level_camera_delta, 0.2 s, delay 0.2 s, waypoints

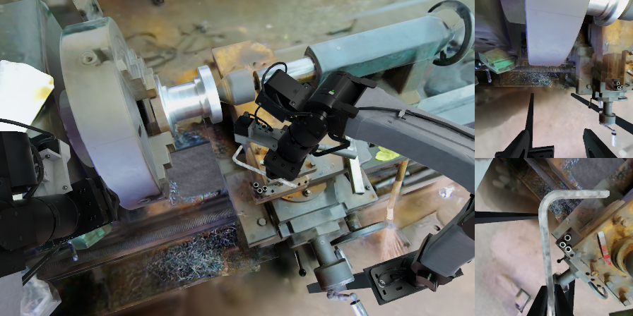R 72 605 242, -30 94 -13, 43 25 86, 9. L -225 489 136, 7 92 39, 92 -21 33, 57. Camera 893, 0 91 41, 100 0 0

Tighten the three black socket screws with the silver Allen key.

R500470440484532501491 L630540510489483449499
